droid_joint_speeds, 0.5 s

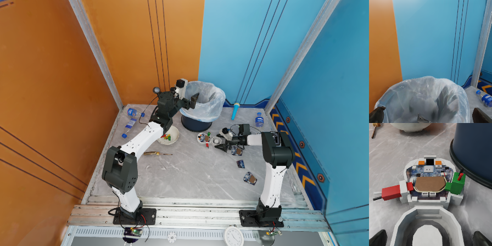R joints 2 126 68 0 -61 -54, 432 -145 19, 23 88 -42, 97 -26 -1, 86. L joints -24 100 84 20 11 -1, 494 51 379, 82 -57 7, -57 -82 0, 92. Camera -119 75 865, 64 0 -77, 1 -100 1

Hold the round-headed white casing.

[0.00, 0.00, 0.00, 0.00, 0.00, 0.00, 0.51, -0.04, -0.07, -0.09, -0.03, -0.08, -0.02, 0.07]
